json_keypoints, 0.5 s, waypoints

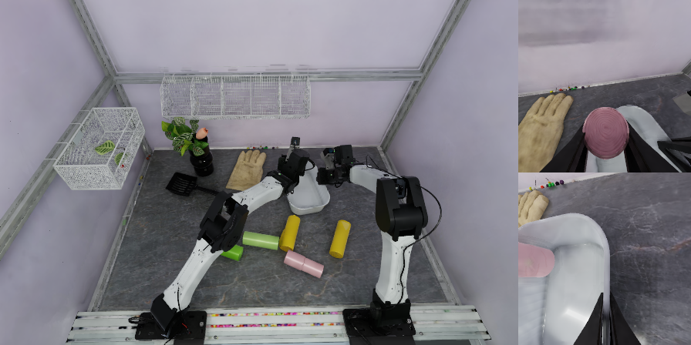R 524 -211 49, 51 32 -80, 18 -95 -27, 4. L 557 -91 143, 91 -15 -39, -17 -99 -1, 39. Camera -124 51 872, 64 -1 -77, -1 -100 0
{"right": {"points": [463.0, -249.8, 144.9, 521.8, -199.5, 52.3, 526.2, -222.6, 45.8]}, "left": {"points": [447.9, -72.6, 189.7, 552.1, -119.8, 143.1, 562.0, -61.8, 143.7]}}

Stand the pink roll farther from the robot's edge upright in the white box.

{"right": {"points": [463.4, -247.8, 144.9, 522.2, -199.7, 51.4, 526.0, -218.7, 46.2]}, "left": {"points": [447.1, -79.4, 153.8, 557.6, -104.7, 113.3, 560.4, -84.9, 113.4]}}
